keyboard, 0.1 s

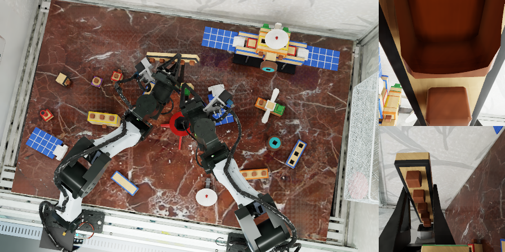R -7 1166 317, -32 19 93, 29 95 -9, 30. L -30 1150 402, 48 -10 87, -29 -96 5, 31. Camera 1361, 0 98 17, 100 0 0

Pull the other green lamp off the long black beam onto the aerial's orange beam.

R> d2 r1 w1 x30 L> d2 s1 e1 x31
